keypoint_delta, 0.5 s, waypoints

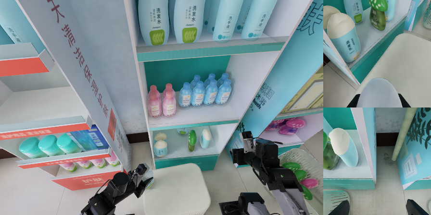R 359 682 334, -7 67 74, 100 0 9, 73. L -90 733 232, 65 49 58, 67 -2 -74, 42. Camera 884, -2 73 68, 100 3 0

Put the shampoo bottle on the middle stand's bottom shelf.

R500500500496501499505501501 L502481499477485539533483477
